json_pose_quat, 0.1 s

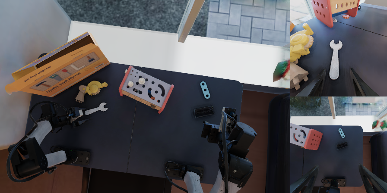R 270 -354 318, 48 1 -87, -1 -100 -1, 92. L 236 266 31, 37 -77 -52, -89 -46 5, 56. Camera 263 -65 1144, 10 2 -99, 13 -99 0
{"right": {"position": [0.270, -0.354, 0.318], "rotation": [0.004, -0.968, 0.004, -0.250], "gripper": 0.092}, "left": {"position": [0.236, 0.266, 0.031], "rotation": [0.275, 0.751, -0.440, 0.407], "gripper": 0.056}}

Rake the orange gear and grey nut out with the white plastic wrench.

{"left": {"position": [0.244, 0.271, 0.024], "rotation": [0.267, 0.742, -0.455, 0.414], "gripper": 0.057}}
